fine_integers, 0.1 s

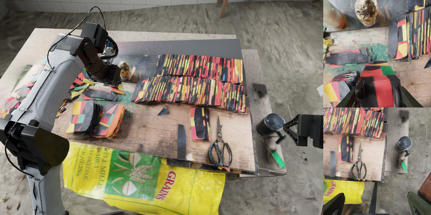R 280 -350 314, 47 2 -88, 1 -100 -2, 92. L 506 224 184, 34 -6 -94, -17 -99 0, 60. Camera 100 0 700, 49 3 -87, 6 -100 0
28007,-34980,31422,-30260,-59,-7618,9220,50560,22398,18405,30551,-2654,5379,5998

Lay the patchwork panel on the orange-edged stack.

28022,-34983,31444,-30258,-63,-7635,9220,50560,22398,18404,30551,-2654,5379,5568
